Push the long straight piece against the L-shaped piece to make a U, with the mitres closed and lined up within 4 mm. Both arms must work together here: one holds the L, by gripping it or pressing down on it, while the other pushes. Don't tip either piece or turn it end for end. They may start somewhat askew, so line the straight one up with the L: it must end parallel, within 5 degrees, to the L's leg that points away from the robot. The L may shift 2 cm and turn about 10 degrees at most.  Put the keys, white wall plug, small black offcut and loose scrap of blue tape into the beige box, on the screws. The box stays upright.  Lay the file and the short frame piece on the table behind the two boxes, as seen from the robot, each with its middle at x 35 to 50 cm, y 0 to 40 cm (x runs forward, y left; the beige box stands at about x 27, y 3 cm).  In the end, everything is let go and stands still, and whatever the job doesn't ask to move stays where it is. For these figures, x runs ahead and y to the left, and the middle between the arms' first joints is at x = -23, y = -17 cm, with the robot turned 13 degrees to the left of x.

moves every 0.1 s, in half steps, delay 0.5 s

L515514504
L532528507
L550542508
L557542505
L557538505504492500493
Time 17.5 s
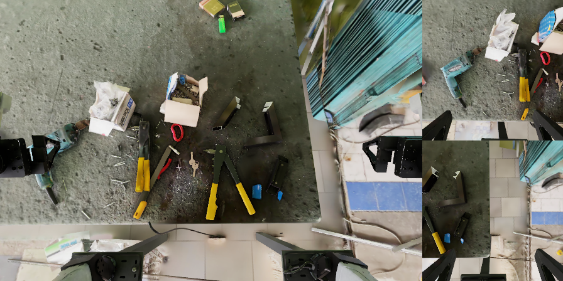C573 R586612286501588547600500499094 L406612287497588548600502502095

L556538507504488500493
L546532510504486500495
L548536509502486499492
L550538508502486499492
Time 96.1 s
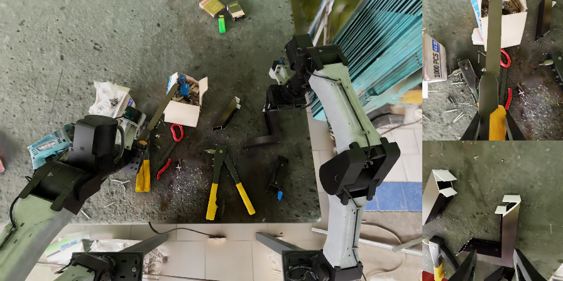C573 R545667332479598499597521512045 L450648299521584550592501460026

R511504510 L507486567503510497490
R504512509504496498500 L508486569503512497490
R501518506 L510486588503512497490
R501514506 L508490569503510497490
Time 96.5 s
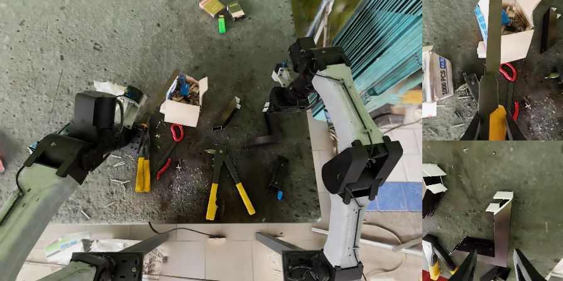C573 R548670331480598496597521512045 L450646311521584550591501458026

R501510506 L506492566500510496490
R502502508 L506490566500510496490
R502498508 L506486585500510496490
R502498508 L506492566500510496490
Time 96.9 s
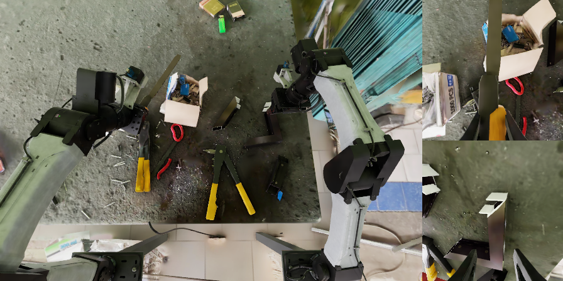C573 R550672331480598496597521513045 L449645323522584550590502457026

R501498506 L503502560498510496490
R503498505 L503508560497510497490
R503498505 L506508579498510496490
R503498505 L503508560498510496490
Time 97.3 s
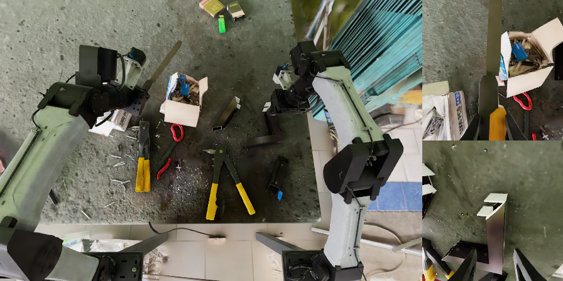C573 R550673331480598496597521513045 L449645336523583550590502456026

R503498505 L504526551497510497490
R503498505 L504538547494512496490
R503498505 L505544564496512495490
R501498506 L504540547496510495490
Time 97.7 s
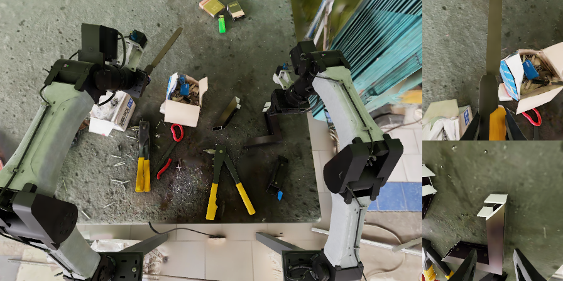C573 R550673331480598496597521513045 L449645348523583551589503455026

R501498506 L503558525494510496490
R503498505 L503568507494510496490
R503498505 L508576516498512496490
R503498505 L508562518502510495490
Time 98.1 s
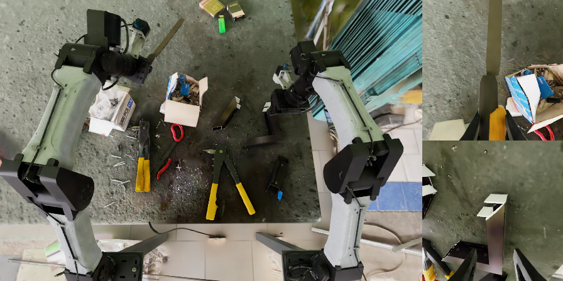C573 R550673331480598496597521513045 L449648359524583551588503453026

R503498505 L508562523506510495490
R503498505 L508570523506510495490
R503498505 L507562521506508495490
R502500504 L508550523508508494490
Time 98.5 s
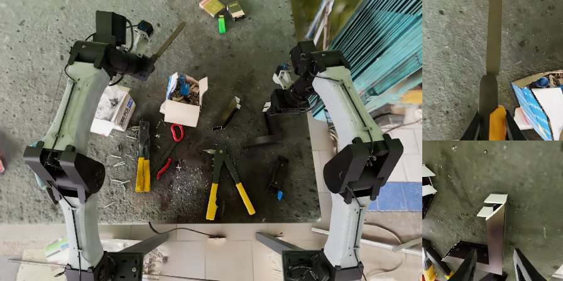C573 R550673331480598496597521513045 L448658364524585547587502452026

R502498504 L507546521507508492490
R503498505 L508546518506508493490
R502498504 L508550516504508494490
R502498504 L508538512502508495490
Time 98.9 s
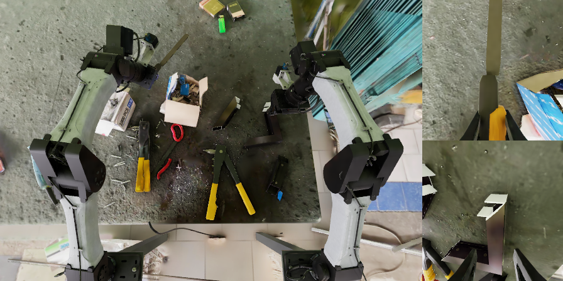C573 R550673331480598496597521513045 L449670364525586545587502450026

R503498505 L509536509502508495490
R503498505 L509532509502506495490
R503498505 L509532509502506495490
R503498505 L508530507502506495490
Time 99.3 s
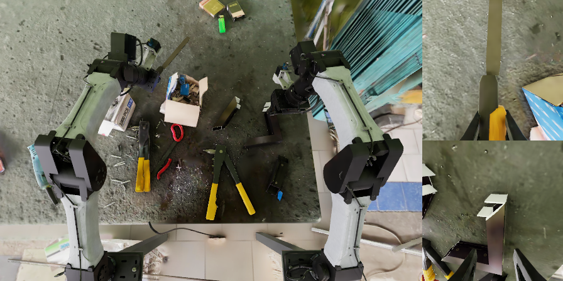C573 R550673331480598496597521513045 L449676366525585547586502449026

R503498505 L510532507500506496490
R503498505 L510530507499506494490
R503498505 L510530507499506494490
R503498505 L510530508502506495490
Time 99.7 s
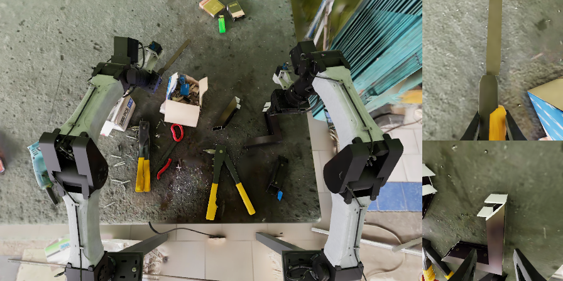C573 R550673331480598496597521513045 L449679367525584547586503449026

R503498505 L510518508502506495490
R503498505 L510510508504506494490
R503498505 L511510504502506495490
R503498505 L511512504502506495490
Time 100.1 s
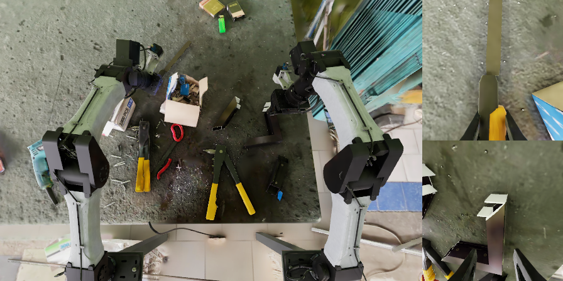C573 R550673331480598496597521513045 L449683368525585547586502449026

R503498505 L510512502499506494490
R503498505 L509514500499506494490
R502498504 L509514500499506494490
R503498505 L511514499499506494490
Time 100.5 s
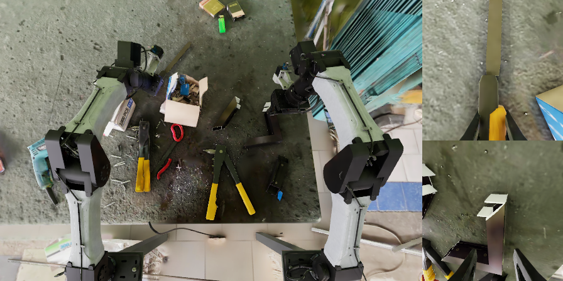C573 R550673331480598496597521513045 L449684368525584548586503449026

R503498505 L511512499499506494490
R502498504 L509512500499506494490
R503498505 L511514499497506495490
R503498505 L509514500499506494490
R503498505 L509512500499506494490
R503498505 L509512500499506494490
R503498505 L509512500500506496490
R503498505 L509512500500506496490
R503498505 L509512500499506494490
R503498505 L509512500499506494490
R502498504 L509512500499506494490
R502498504 L509512500500506496490
R503498505 L509512500500506496490
R502498504 L509512500498506496490
R502498504 L506512499498506496490
R503498505 L506512499498506496490
R503498505 L506506499498506496490
